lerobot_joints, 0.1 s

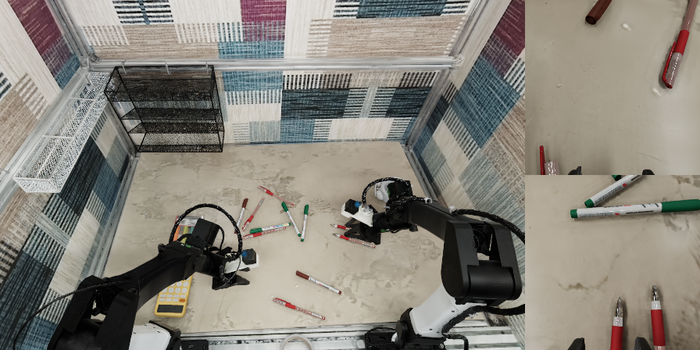R joints -5 94 52 -36 -44 -72, 313 -218 68, 20 67 -71, 95 -31 -2, 31. L joints -23 76 32 -25 40 59, 185 110 58, -2 -69 -72, -100 0 2, 36. Camera -113 56 880, 63 -1 -78, -3 -100 -1
{"right_j1.pos": -4.6, "right_j2.pos": 94.4, "right_j3.pos": 52.3, "right_j4.pos": -35.7, "right_j5.pos": -43.7, "right_j6.pos": -72.4, "right_grip.pos": 33, "left_j1.pos": -22.7, "left_j2.pos": 76.1, "left_j3.pos": 31.8, "left_j4.pos": -24.9, "left_j5.pos": 40.1, "left_j6.pos": 59.1, "left_grip.pos": 38}

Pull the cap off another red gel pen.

{"right_j1.pos": 0.6, "right_j2.pos": 95.7, "right_j3.pos": 57.8, "right_j4.pos": -34.8, "right_j5.pos": -46.0, "right_j6.pos": -67.6, "right_grip.pos": 33, "left_j1.pos": -25.6, "left_j2.pos": 78.8, "left_j3.pos": 35.8, "left_j4.pos": -28.8, "left_j5.pos": 44.9, "left_j6.pos": 66.0, "left_grip.pos": 38}
